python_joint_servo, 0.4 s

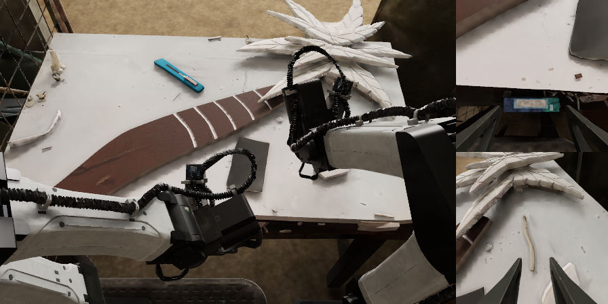R joints 19 90 38 -3 31 36, 349 -189 47, 63 -32 -71, -45 -89 1, 41. L joints -66 78 29 -29 -27 -65, 161 53 8, 50 1 -87, 4 -100 1, 94. Camera -117 4 692, 54 0 -84, 2 -100 2
right.servo_j([0.337, 1.571, 0.656, -0.060, 0.538, 0.632])
right.gripper.move(0.041)
left.servo_j([-1.153, 1.356, 0.508, -0.501, -0.475, -1.133])
left.gripper.move(0.094)

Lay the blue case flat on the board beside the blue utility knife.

right.gripper.move(0.042)
left.servo_j([-1.159, 1.380, 0.475, -0.458, -0.478, -1.132])
